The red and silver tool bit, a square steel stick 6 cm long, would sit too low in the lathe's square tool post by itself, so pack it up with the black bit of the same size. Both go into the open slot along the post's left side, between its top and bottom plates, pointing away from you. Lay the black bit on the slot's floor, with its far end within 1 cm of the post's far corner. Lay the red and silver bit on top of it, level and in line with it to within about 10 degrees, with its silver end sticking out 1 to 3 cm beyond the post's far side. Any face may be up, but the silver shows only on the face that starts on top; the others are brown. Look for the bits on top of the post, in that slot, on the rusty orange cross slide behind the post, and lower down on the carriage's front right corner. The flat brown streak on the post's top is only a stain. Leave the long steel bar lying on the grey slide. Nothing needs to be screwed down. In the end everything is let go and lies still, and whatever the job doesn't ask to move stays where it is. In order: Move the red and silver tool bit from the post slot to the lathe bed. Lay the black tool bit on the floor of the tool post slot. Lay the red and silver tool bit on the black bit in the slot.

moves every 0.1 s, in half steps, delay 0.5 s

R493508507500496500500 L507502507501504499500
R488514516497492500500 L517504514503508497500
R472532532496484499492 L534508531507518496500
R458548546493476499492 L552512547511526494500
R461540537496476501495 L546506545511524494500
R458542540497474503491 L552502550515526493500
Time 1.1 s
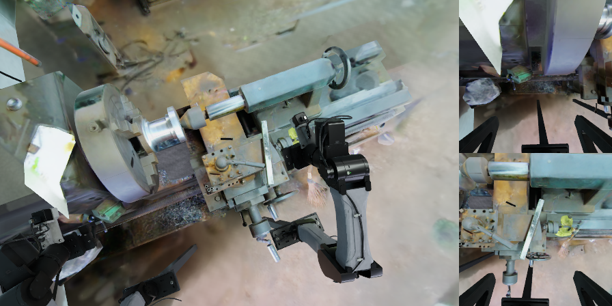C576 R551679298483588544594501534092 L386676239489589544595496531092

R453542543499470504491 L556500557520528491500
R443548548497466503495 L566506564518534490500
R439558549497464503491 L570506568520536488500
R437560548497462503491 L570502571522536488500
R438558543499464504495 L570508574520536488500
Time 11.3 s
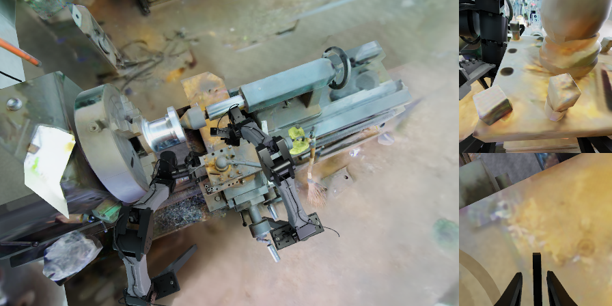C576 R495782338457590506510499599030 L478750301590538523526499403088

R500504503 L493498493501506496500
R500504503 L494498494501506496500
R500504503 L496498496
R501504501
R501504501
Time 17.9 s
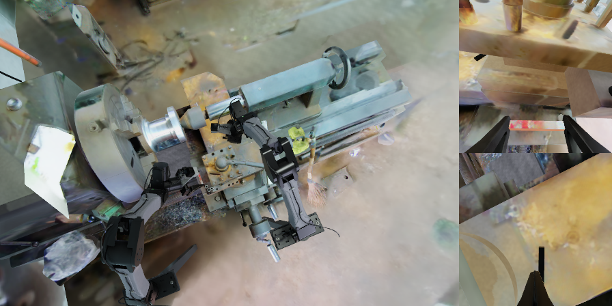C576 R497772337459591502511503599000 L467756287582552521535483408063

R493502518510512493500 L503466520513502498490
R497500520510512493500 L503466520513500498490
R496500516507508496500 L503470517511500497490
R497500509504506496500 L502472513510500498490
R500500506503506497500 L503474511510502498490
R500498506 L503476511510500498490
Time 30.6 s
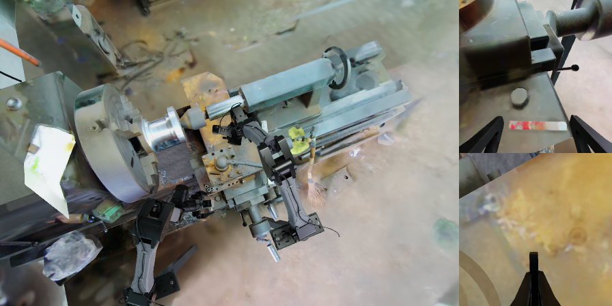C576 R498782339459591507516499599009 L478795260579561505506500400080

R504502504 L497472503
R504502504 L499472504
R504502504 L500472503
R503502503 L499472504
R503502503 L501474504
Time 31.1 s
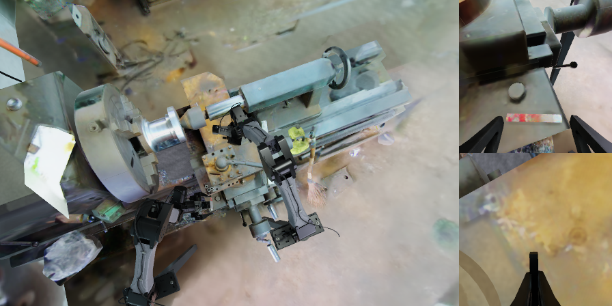C576 R498782339459591507516499599009 L476795259578562505506500400080

R504502504 L504476510503502494500
R504502504 L509476514507504493500
R504502504 L510478515507504493500
R503502503 L510480515507504493500
R504502504 L509484511507504493500
R504502504 L507490510506502494500
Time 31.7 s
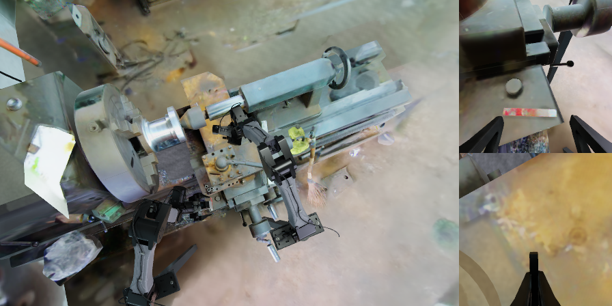C576 R498782339459591507516499599009 L474795257577563503508495400080

R504502504 L507492510506502494500
R503502503 L506494508
R503502503 L504496510
R503502503 L502498507
R504502504 L502500507
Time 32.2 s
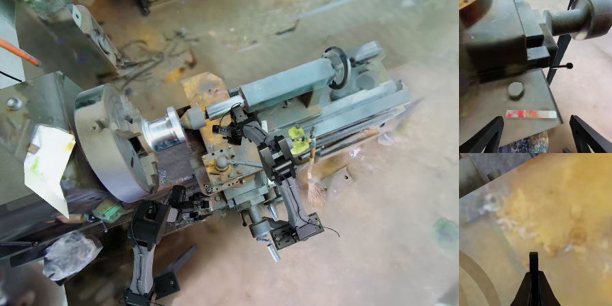C576 R498782339459591507516499599009 L475793258578562502507496400080

R504502504
R504502504
R503502503
R504502504
R504502504
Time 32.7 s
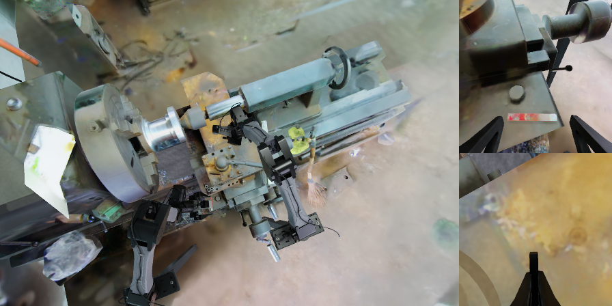C576 R498782339459591507516499599009 L475792258579561502506496400080

R504502504 L499504496
R503502503 L499504496
R503502503 L499504496
R504502504 L499504496
R503498503 L499504496
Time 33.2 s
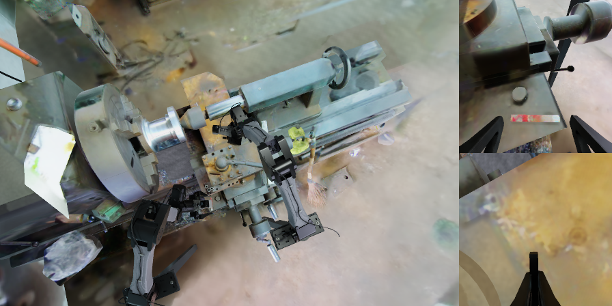C576 R498782339459591507516499599009 L476792259580560503506498400080

R501494504 L499504496
R499480504 L499504496
R496466504 L499504496
R493444504 L496498493499496501500
R490422504 L493494487500492500500
R489394506500500506492 L486482478500482497500
R487368507502498510492 L478468473499472496500
R480368512503498514492 L484464493503476497500
R465336516503498525492 L485438516513472493500
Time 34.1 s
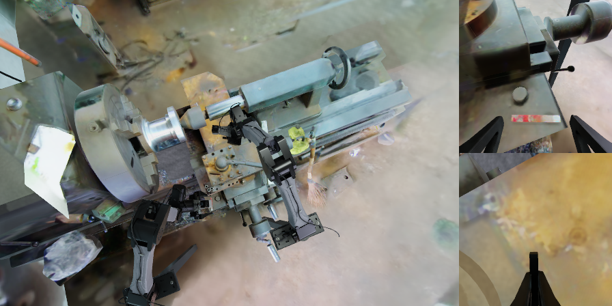C576 R498782339461592508516499599009 L476792260580560504506498400080

R464354518506498525492 L491446533515478496500
R459338508501498534492 L482432524514472491500
R462360505499498533492 L486452520510478496500
R452338495492502543492 L485426527514476491500
R458354498495502540492 L489440528513482493500
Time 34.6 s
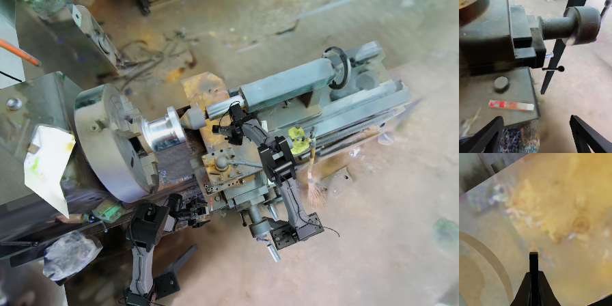C576 R501777338467594504516502599009 L473790251581559507514493401080

R449328487488504547492 L485414536518480490500
R455346492494504541492 L489436531514484491500
R460364498495504537492 L493452521511488494500
R454346481489506540492 L493434521514490491500
R460360484491506536492 L495442517510492493500
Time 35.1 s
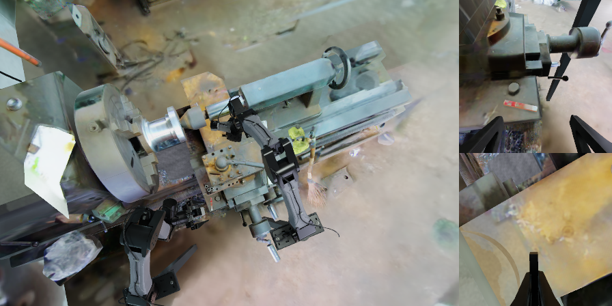C576 R497765337460592500515506599009 L470779252582553520525497403080

R451330470487510543492 L490406524518490487500
R454342478492508540492 L495426523515492490500
R460358484493506535492 L497448511508494491500
R454350464486506537492 L500430514513492490500
R448332441477508541492 L497400517520490486500
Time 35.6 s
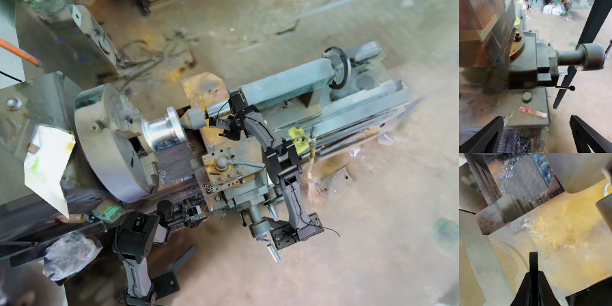C576 R494757335452588495516514598009 L468771255583548528531502405080

R453338448482508538492 L499406518521490487500
R457352461491504536492 L499432518515492490500
R455352440482506536492 L502430518515490490500
R453346416469508537492 L505404524520486488500
R459360421472506534492 L505408524521486490500
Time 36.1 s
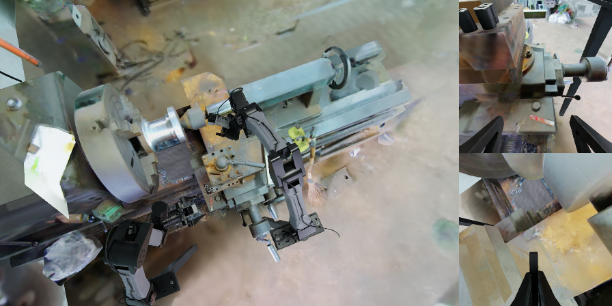C576 R491746331444582491520524595009 L467758258584541535535507407080

R467374440481504531492 L502432521518488493500
R469370428476506533492 L507434527517482491500
R470360404465508533492 L515412537521476490500
R472366414469506532492 L513416535522478491500
R469348406468506536492 L519394546528474488500
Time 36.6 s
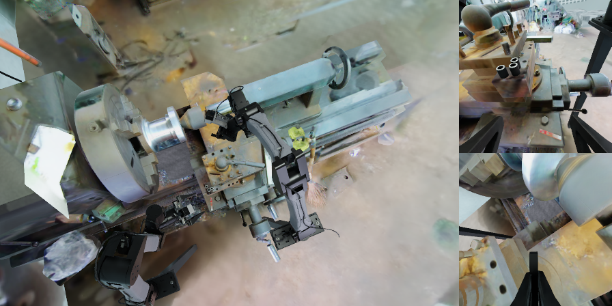C576 R486732323436576488522534591009 L467742262585530543540516410080

R476372427474504533492 L509428539520476491500
R483370408465506533492 L518406551525472485500
R484364398460508536492 L522380563532466481500
R486376411465506533492 L518390556529470481500
R487362410465506539492 L518374559534468477500
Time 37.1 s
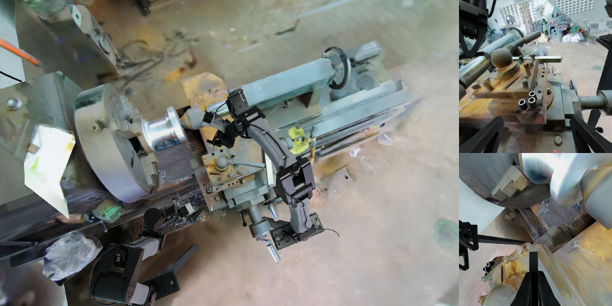C576 R483721314430570482525546585009 L470731265584522550545523414080

R492368420465504539492 L509378556531466474500
R496376418465504539492 L514372555532466473500
R495378428470502540492 L512372548532468473500
R492392442478500537492 L503392537525472477500
R492400453484498534492 L498402531522474477500
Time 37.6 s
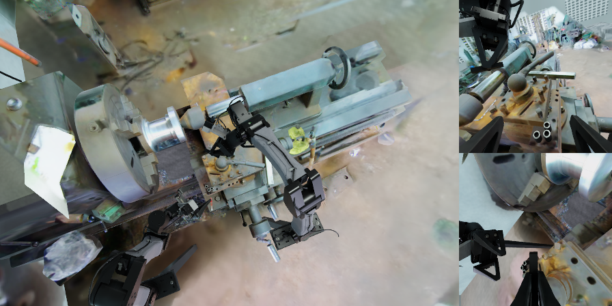C576 R482713302426562475527562574009 L474721271580513559554529420080

R492406459489496531492 L496408524521476478500
R495410462491494530492 L498408523521478478500
R497412460493494530492 L499410518521480478500
R498412462495494528492 L497412517521482478500
R498414462496494530492 L496418513519484480500
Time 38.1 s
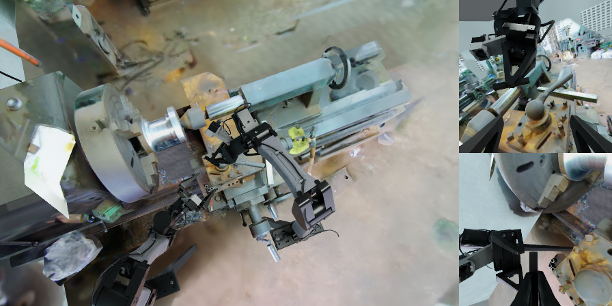C576 R483705292420551470527576559009 L478708278573500568565532431080

R497416466498494528492 L496422510518486481500
R497420469499494527492 L496424510517486480500
R497422472499494527492 L497422509517486480500
R497422472502494527492 L497422509517486480500
R497422472502494527492 L496428504517488483500
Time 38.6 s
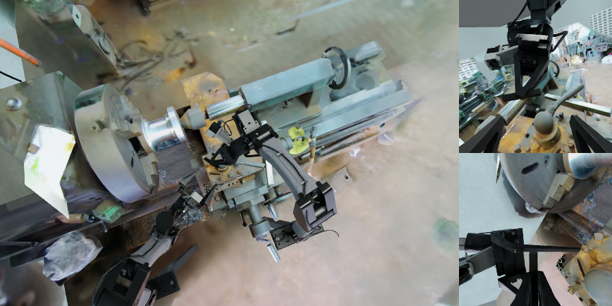C576 R483703290418548469525580555009 L479702281569493573570532437080

R497428475502494524492 L493434504515488484500
R495442479500494520492 L493436502515490484500
R496466485497494514492 L493438502515490484500
R496484490496496507492 L494438500515492484500
R497494497 L494438500514490486500
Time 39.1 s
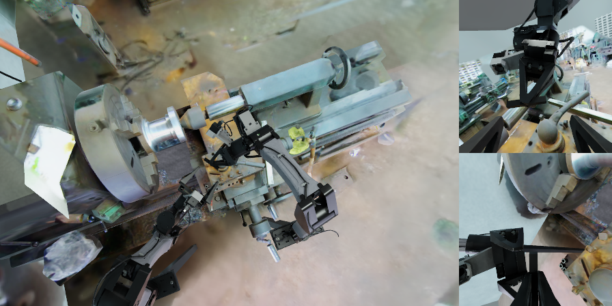C576 R483701289417546469524581554009 L480699282566490574573532439080

L494446500513492487500
L493460502510494490500
L494484503503496494500
L497502503
L500508503
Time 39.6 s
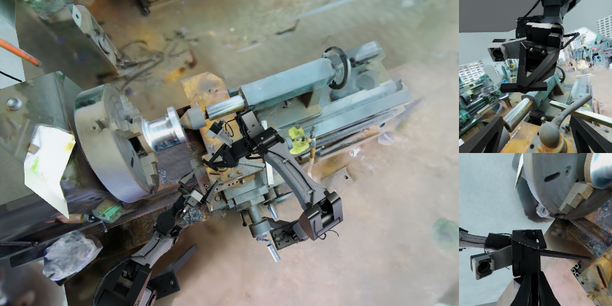C576 R482693286414538467515582555009 L480696282565486575575532442080

L501508501
L503508500
L503508500
L501508501
L503508500
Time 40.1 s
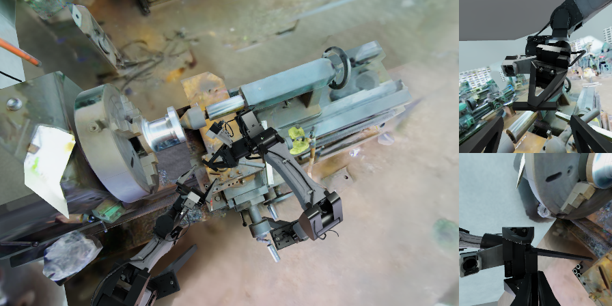C576 R482692286413537466514582555009 L479690282561479576578530446080

L503508500
R500504500 L501508501
R500506500 L503508500
R500506500 L503508500
R500506500 L503506500
R500506500 L501504499
R500506500
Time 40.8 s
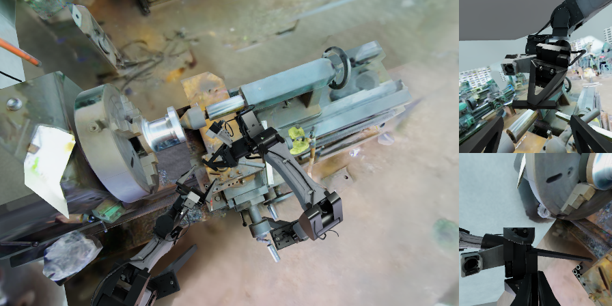C576 R482692287413537467514582555009 L478690282561479576578530446080

R500506500
R500506500
R500504500
R501504501 L501498504
R501504501 L503496508500502500500
